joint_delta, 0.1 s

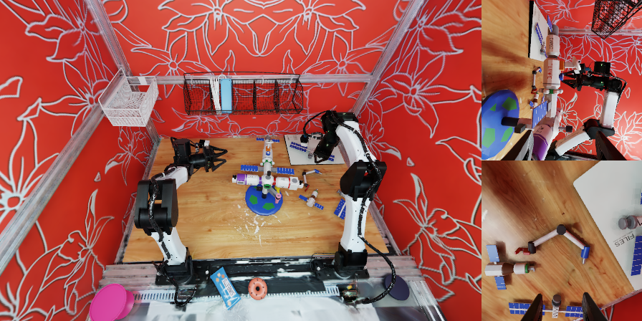R joints 0 130 134 -91 -3 -56, 441 -296 158, 6 6 -100, 82 -57 1, 38. L joints 1 102 61 14 70 -65, 418 150 212, 32 -94 -14, 5 -14 99, 59. Camera -148 96 863, 64 -2 -77, -3 -100 1

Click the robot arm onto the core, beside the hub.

R475559540496531495501 L478479543394431572471
